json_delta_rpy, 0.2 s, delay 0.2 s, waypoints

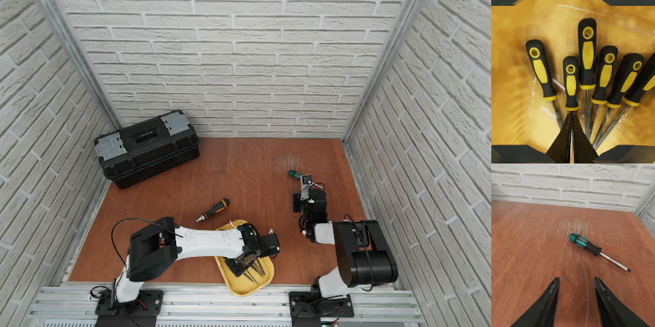R 384 -284 72, 88 5 -46, 9 -99 6, 47. L 123 -47 16, 8 8 -99, 68 -73 -1, 3. Camera -112 -55 888, 62 -1 -79, 1 -100 1

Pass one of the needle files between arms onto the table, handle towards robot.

{"right": {"position": {"x": -6.6, "y": 8.8, "z": 5.5}, "grip": 0.50}, "left": {"position": {"x": -5.7, "y": 11.2, "z": 75.9}, "rotation": {"roll": 1.8, "pitch": 5.6, "yaw": 2.3}, "grip": 0.00}}
